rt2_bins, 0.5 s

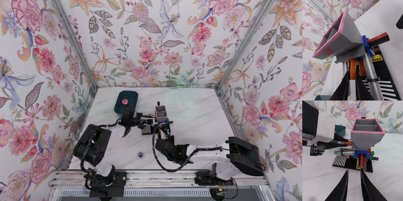R 232 0 133, 89 22 -41, 24 -97 0, 27. L 338 66 123, 43 -82 -38, -76 -10 -64, 16. Camera -124 71 882, 63 -1 -77, 0 -100 1

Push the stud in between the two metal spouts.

0 128 128 128 128 128 128 181 127 128 128 129 122 128 226
